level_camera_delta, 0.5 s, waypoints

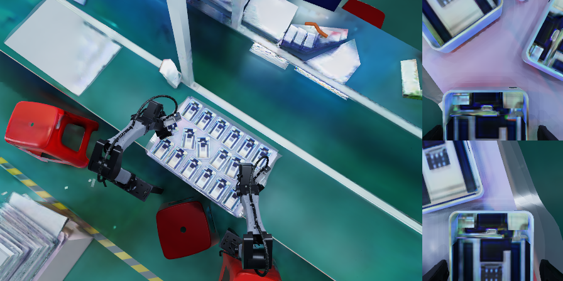R 204 1293 108, 32 91 27, 65 0 -76, 82. L -203 1295 368, 39 91 15, 34 0 -94, 83. Camera 1317, 0 97 22, 100 0 0

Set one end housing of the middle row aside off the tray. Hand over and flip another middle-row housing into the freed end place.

R499504501497500500499 L501503506499499501499
